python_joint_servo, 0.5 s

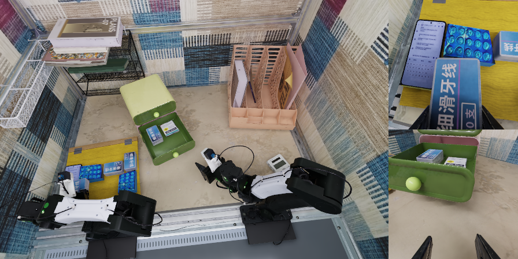R joints 57 72 6 48 18 5, 216 -73 99, 74 59 -32, 62 -78 0, 50. L joints 81 40 27 -59 34 64, 119 422 101, 59 16 -79, 20 -98 -4, 53. Camera -150 -21 901, 55 -3 -84, -10 -100 -2
right.servo_j([0.992, 1.264, 0.097, 0.835, 0.310, 0.092])
right.gripper.move(0.050)
left.servo_j([1.407, 0.693, 0.474, -1.030, 0.601, 1.113])
left.gripper.move(0.053)

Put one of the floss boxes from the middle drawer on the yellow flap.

left.servo_j([1.450, 0.716, 0.421, -0.947, 0.671, 1.190])
left.gripper.move(0.012)
